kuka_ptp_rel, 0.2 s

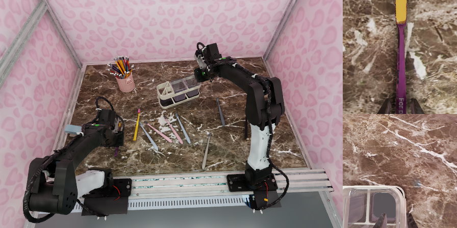R joints 18 116 95 -33 -4 0, 501 -125 122, 53 26 -81, 36 -93 -6, 21. L joints -7 64 27 -35 -3 -7, 206 283 20, 29 0 -96, -1 -100 0, 23. Camera -176 21 847, 53 0 -85, -4 -100 -2

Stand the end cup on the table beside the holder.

R: PTP_REL {A1 -0.06, A2 0.04, A3 0.15, A4 -0.10, A5 -0.04, A6 -0.05}
R: GRIP(20.1)
L: GRIP(23.7)
